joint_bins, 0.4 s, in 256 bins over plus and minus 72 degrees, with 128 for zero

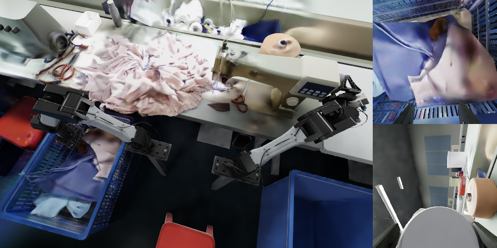R joints -52 130 69 84 -55 110, 430 -530 204, 97 10 22, 22 4 -98, 91. L joints 96 127 72 -25 0 14, -43 621 -69, -2 18 -98, 99 -14 -4, 54. Camera -206 -34 833, 40 11 -91, 26 -97 0

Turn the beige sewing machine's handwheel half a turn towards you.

124 133 136 126 124 130 255 128 128 128 128 128 128 153
